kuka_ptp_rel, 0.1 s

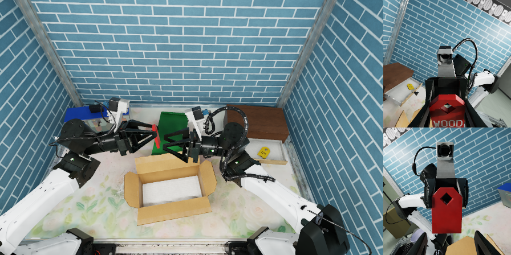R joints 34 71 53 30 -55 38, 223 7 381, 2 99 12, 88 4 -47, 55. L joints -25 65 54 26 56 -41, 235 46 415, 14 -98 16, -88 -5 46, 39. Camera -132 -48 875, 64 -2 -77, -1 -100 2

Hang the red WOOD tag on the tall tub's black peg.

R: PTP_REL {A1 -1.03, A2 -0.52, A3 -0.61, A4 0.47, A5 -0.91, A6 0.42}
R: GRIP(54.8)
L: PTP_REL {A1 -0.08, A2 0.01, A3 -0.19, A4 1.14, A5 -0.02, A6 0.07}
L: GRIP(0.0)
